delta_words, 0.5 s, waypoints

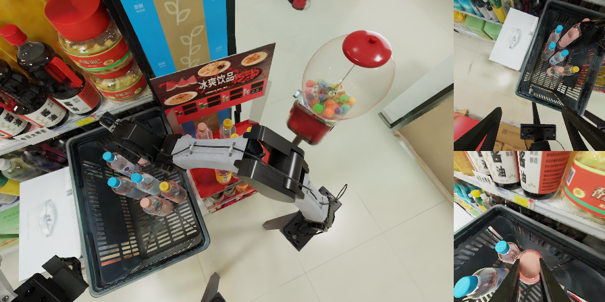R -310 580 268, -74 51 44, 52 1 85, 28. L -298 406 -81, -30 90 32, 73 0 68, 92. Camera 830, 0 93 36, 100 0 0

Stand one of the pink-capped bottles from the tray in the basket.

R left 1 down 47 near 6 tipright 1 close 16 L right 0
